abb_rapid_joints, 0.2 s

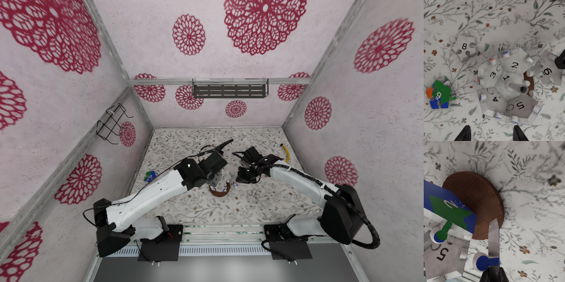R joints 31 86 60 -48 -22 41, 231 -86 111, 3 44 -90, -9 -89 -45, 8. L joints -55 80 78 -61 -14 -21, 219 56 223, 46 -21 -86, -51 -86 -6, 37. Camera -56 59 799, 64 0 -77, 0 -100 0
T_ROB_R: MoveAbsJ [31.5,85.6,60.5,-48.5,-21.8,40.8], vmax, fine, tool0;
T_ROB_R: g_MoveTo 8.4;
T_ROB_L: MoveAbsJ [-55.4,80.4,78.0,-60.8,-14.2,-20.8], vmax, fine, tool0;
T_ROB_L: g_MoveTo 37.3;

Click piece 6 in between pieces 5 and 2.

T_ROB_R: g_MoveTo 0.0;
T_ROB_L: MoveAbsJ [-56.8,82.2,80.3,-58.9,-12.5,-21.5], vmax, fine, tool0;
T_ROB_L: g_MoveTo 36.2;
